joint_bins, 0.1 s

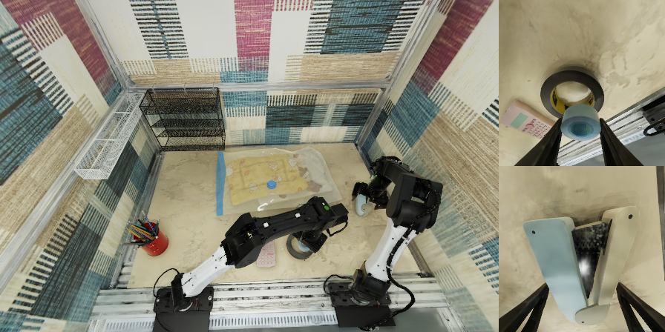R joints -23 117 84 -57 -1 6, 349 -452 27, -1 1 -100, -50 -87 0, 93. L joints -71 139 131 -82 0 -25, 159 -138 73, -1 1 -100, -71 -71 0, 48. Camera -122 65 874, 64 0 -77, -3 -100 -2

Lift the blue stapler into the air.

128 128 128 128 128 128 252 128 128 128 128 128 128 115
